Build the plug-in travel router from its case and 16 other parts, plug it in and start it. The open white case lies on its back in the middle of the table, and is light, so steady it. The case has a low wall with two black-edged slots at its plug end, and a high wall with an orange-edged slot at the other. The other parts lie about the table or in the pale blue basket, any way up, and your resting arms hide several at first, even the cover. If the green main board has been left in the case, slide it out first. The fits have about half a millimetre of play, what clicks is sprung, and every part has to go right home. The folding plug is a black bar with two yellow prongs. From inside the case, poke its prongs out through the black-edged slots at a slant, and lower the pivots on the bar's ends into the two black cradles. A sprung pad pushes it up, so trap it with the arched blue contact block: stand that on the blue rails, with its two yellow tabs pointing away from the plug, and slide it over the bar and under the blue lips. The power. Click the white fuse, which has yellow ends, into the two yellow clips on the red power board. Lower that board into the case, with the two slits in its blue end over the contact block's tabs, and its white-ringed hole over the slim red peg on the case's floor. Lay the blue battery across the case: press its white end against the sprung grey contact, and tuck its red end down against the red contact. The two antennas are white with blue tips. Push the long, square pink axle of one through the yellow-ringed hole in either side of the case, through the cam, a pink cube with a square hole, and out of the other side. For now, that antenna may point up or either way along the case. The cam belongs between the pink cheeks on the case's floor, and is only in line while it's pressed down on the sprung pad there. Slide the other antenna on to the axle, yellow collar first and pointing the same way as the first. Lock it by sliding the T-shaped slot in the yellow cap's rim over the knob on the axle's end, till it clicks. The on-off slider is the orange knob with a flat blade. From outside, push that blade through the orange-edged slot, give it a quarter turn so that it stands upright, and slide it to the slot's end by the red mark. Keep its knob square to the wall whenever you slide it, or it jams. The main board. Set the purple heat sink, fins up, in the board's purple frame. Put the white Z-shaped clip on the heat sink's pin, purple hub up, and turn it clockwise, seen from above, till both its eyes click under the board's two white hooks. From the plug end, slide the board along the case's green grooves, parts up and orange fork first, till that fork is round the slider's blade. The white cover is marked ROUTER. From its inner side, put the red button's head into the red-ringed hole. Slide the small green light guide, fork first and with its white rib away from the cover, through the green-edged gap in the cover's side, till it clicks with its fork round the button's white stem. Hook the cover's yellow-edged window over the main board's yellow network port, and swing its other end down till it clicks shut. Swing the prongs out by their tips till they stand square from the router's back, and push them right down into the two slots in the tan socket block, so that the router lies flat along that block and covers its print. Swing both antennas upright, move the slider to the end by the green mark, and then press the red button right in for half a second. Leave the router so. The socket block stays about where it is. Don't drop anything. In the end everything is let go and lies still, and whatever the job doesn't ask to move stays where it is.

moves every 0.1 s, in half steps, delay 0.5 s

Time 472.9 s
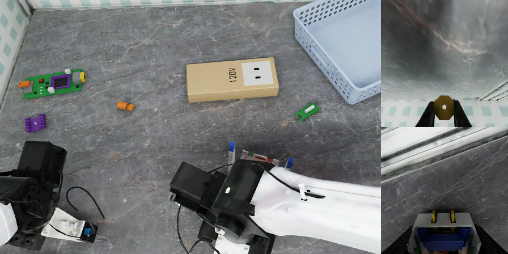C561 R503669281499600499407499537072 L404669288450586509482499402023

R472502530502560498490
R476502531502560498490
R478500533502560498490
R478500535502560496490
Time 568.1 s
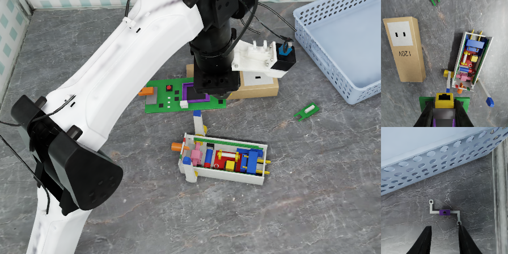C561 R617669351497581559600500505034 L501631335508599510499510401026

L505512414492496506490
L505504448498494502490
L514512453500494498490
L519522449502494496490
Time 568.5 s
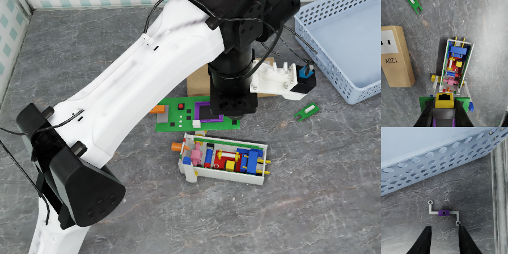C561 R617669351497581559600500505034 L505632324506600506497506400026

L519534435502494498490
L522522453504494496490
L524530463506494492490
L522542469506494492490
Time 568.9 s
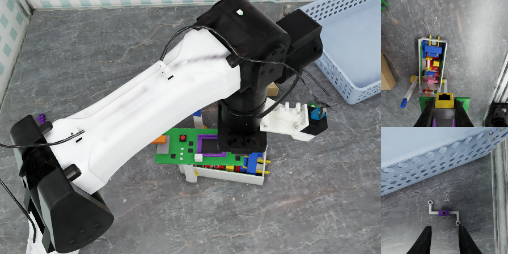C561 R617669351497581559600500505034 L506635310500600500494500400026

L516558461504494494490
L521540473506494492490
L525546479505496490490
L523554487507494488490
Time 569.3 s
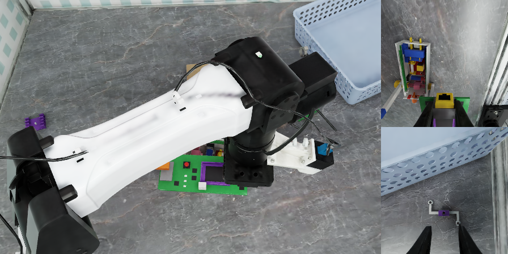C561 R617669351497581559600500505034 L508640300497600499493498400026

L517564485505494490490
L518552491506494492490
L522542497505496490490
L522538501505496490490
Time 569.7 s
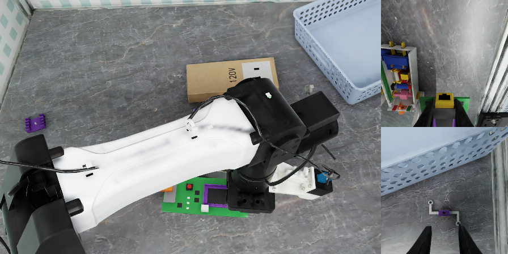C561 R617669351497581559600500505034 L508649293495600498493498400026

L514542501504494492490
L510538499504496494490
L510534499504496496490
L510528499502496496490
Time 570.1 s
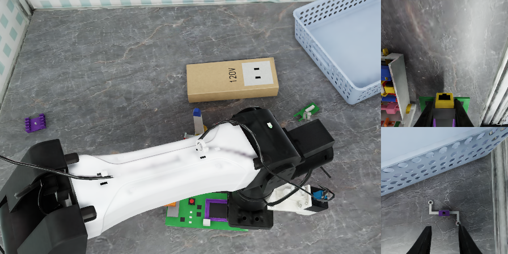C561 R617669351497581559600500505034 L508659290496600499493498400026

L510526499
L506530500
L504532500
L502534498
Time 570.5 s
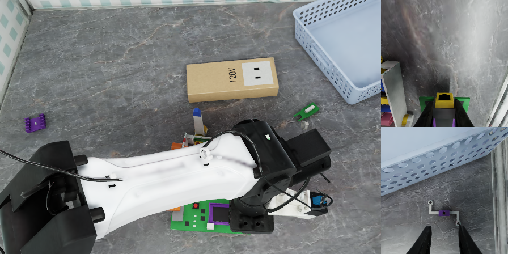C561 R617669351497581559600500505034 L509664290499600500494500400026

L502530498
L502528498
L500524498
L500524498
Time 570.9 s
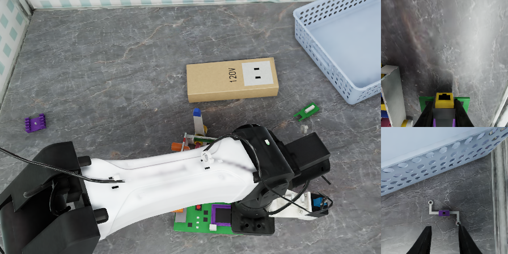C561 R617669351497581559600500505034 L510666290501600501494501400026

L498524496
L498524496
L498520496
L500514498
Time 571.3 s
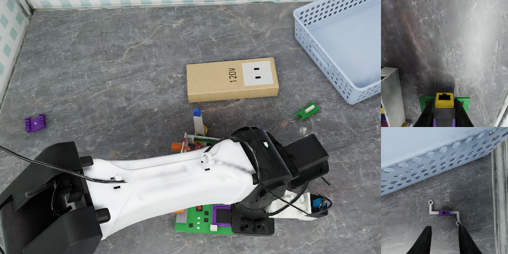C561 R617669351497581559600500505034 L510667290502600501494501400026

L502504500
hold
hold
hold
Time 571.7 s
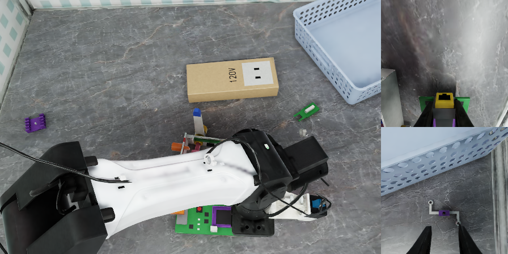C561 R617669351497581559600500505034 L510669290501600501495501400026

L498506502
L498512504502500498490
L498520504502500496490
L498520504
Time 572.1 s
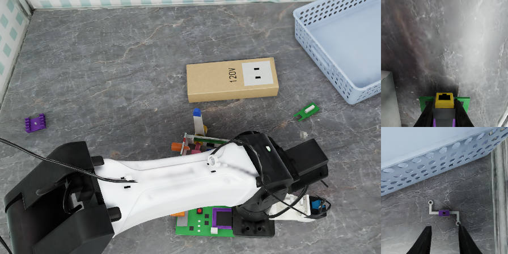C561 R617669351497581559600500505034 L510670290500600500496500400026

L504516506502500494490
L508514508502500492490
L506510506
L504510504
L504512504
L504510502
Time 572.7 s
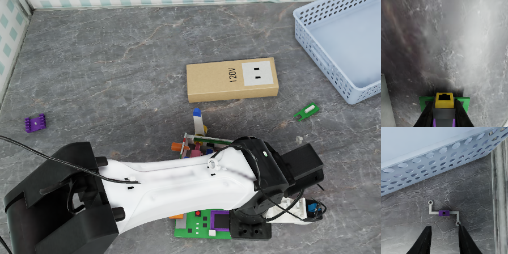C561 R617669352497581559600500505034 L510673289501600501496501400026

L502508502
L502508502
L502508502
L502508502
